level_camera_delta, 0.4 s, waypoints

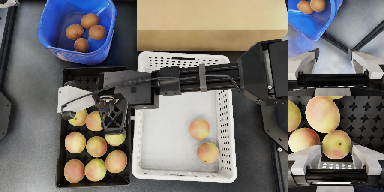R -65 645 144, -2 100 0, -6 0 100, 50. L -330 508 368, 24 87 44, -84 41 -35, 61. Camera 691, 2 96 28, 100 -2 0

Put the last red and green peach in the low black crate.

R504509505500501498511 L500500500500500500499
